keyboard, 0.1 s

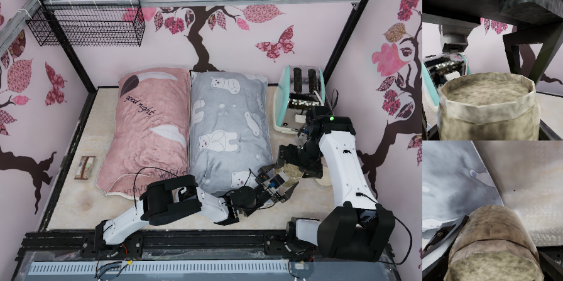R 243 702 365, -21 98 5, 95 21 -23, 92. L 237 735 367, 80 -13 59, 60 18 -78, 82. Camera 869, -1 82 57, 100 2 0

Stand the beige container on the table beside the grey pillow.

R> x41 L> x41
